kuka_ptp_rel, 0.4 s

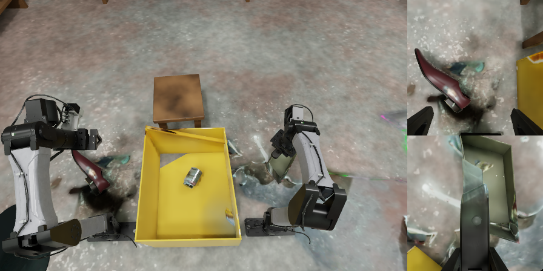R joints -10 84 71 -64 6 36, 291 -386 162, 20 -14 -97, -73 -69 -5, 30. L joints 11 76 98 -85 7 11, 270 358 313, 44 -2 -90, -1 -100 2, 92. Camera -84 -45 945, 50 -1 -87, -3 -100 0

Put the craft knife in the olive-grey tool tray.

R: PTP_REL {A1 -5.62, A2 5.37, A3 -5.49, A4 7.76, A5 0.69, A6 0.06}
R: GRIP(0.0)
